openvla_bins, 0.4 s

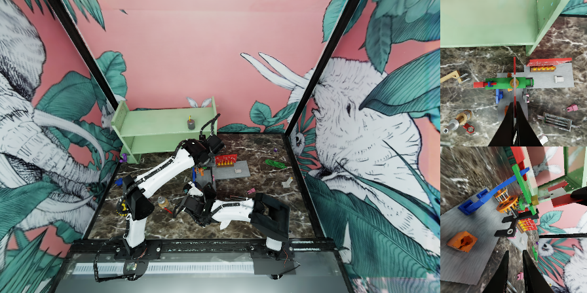R -59 201 830, 7 -47 88, 48 -76 -44, 19. L -80 73 813, -7 16 98, 100 -5 8, 2. Camera 891, 2 -63 -77

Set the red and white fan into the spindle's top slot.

128 128 128 128 128 128 52 128 133 133 127 128 129 0
